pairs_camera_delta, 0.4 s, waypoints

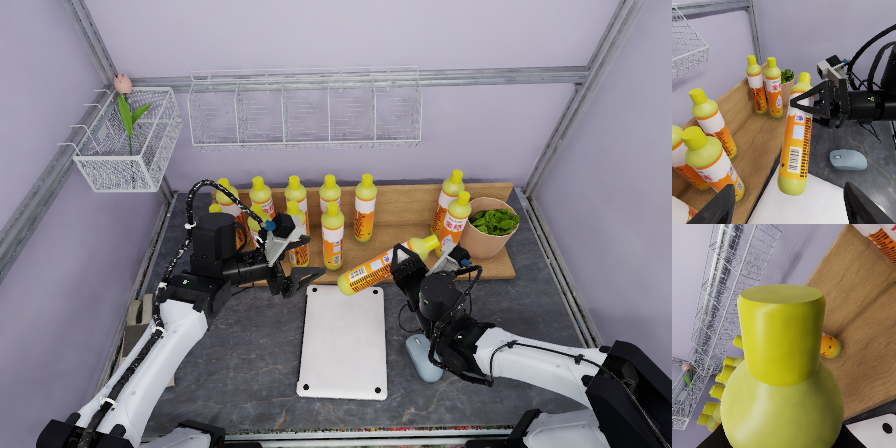R 143 65 827, -22 -65 73, 51 56 66, 45. L -45 60 727, 88 -13 46, 40 72 -57, 76. Camera 898, 0 -64 -77

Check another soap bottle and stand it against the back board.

R: position x=+43 y=-79 z=+59 rotation rx=+5.8 ry=+47.1 rz=-21.2 grip=-45 | L: position x=+2 y=+2 z=+8 rotation rx=-1.6 ry=-2.3 rz=-2.3 grip=-1
